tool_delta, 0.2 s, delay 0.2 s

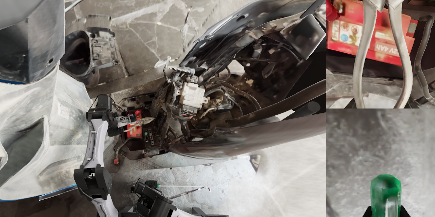R -83 1254 -66, -17 96 20, 3 -20 98, 26. L -220 945 224, 17 98 3, 30 -2 -95, 49. Camera 1357, 0 94 33, 100 0 0

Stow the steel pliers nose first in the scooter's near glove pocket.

R500500500500500500474 L503503476504501501459
